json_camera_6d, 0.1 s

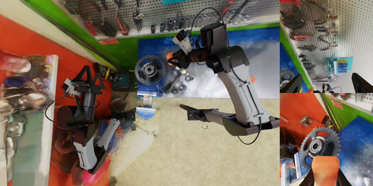R 161 -175 513, -68 -14 72, 56 -73 39, 36. L -196 -87 422, 11 -99 10, -8 -11 -99, 87. Camera 826, -20 -4 -98
{"right": {"position": [0.161, -0.175, 0.513], "rotation": [-0.475, -0.669, -0.571, 0.564, -0.730, 0.387], "gripper": 0.036}, "left": {"position": [-0.196, -0.087, 0.422], "rotation": [-0.991, -0.102, 0.089, -0.079, -0.107, -0.991], "gripper": 0.087}}

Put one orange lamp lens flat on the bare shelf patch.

{"right": {"position": [0.121, -0.169, 0.481], "rotation": [-0.494, -0.549, -0.674, 0.402, -0.832, 0.383], "gripper": 0.022}, "left": {"position": [-0.169, -0.096, 0.420], "rotation": [-0.968, -0.163, 0.188, -0.173, -0.101, -0.980], "gripper": 0.087}}
